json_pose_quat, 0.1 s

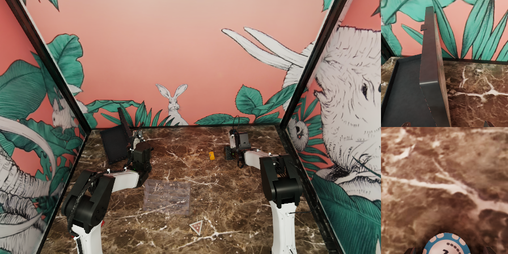R 552 -228 16, 65 16 -75, 14 -99 -9, 55. L 522 240 134, 88 39 -26, 35 -92 -20, 55. Camera -91 -18 893, 69 0 -73, -2 -100 -2
{"right": {"position": [0.552, -0.228, 0.016], "rotation": [0.065, -0.933, -0.050, -0.351], "gripper": 0.055}, "left": {"position": [0.522, 0.240, 0.134], "rotation": [0.185, -0.789, -0.082, -0.580], "gripper": 0.055}}

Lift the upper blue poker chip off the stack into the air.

{"right": {"position": [0.550, -0.228, 0.012], "rotation": [0.062, -0.935, -0.047, -0.346], "gripper": 0.054}, "left": {"gripper": 0.056}}
